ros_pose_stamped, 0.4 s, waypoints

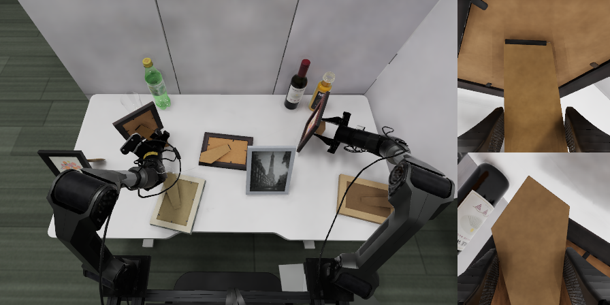R 482 -320 92, 60 65 -47, -77 30 -57, 50. L 428 279 95, 85 25 -47, 50 -69 53, 46. Camera 3 -5 848, 44 2 -90, 3 -100 -1
right_pose: {position: {x: 0.4823, y: -0.3197, z: 0.0918}, orientation: {x: -0.590, y: 0.621, z: 0.032, w: 0.515}}
right_gripper: {position: 0.0497}
left_pose: {position: {x: 0.4276, y: 0.2789, z: 0.0953}, orientation: {x: 0.767, y: 0.384, z: 0.505, w: 0.092}}
left_gripper: {position: 0.0464}

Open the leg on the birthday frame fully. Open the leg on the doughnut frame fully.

right_pose: {position: {x: 0.4822, y: -0.3177, z: 0.0858}, orientation: {x: -0.592, y: 0.618, z: 0.033, w: 0.517}}
right_gripper: {position: 0.0083}
left_pose: {position: {x: 0.4276, y: 0.2789, z: 0.0893}, orientation: {x: 0.771, y: 0.377, z: 0.505, w: 0.093}}
left_gripper: {position: 0.0013}
